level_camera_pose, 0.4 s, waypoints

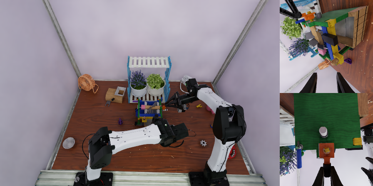R 166 714 495, -88 47 -2, 0 -3 -100, 12. L 73 684 364, -18 58 79, -25 75 -61, 34. Camera 882, 0 77 63, 100 0 0
R541678374412547498500497400012 L518671341482558579475575439034

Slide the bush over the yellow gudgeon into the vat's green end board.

R540677375412547499500499400000
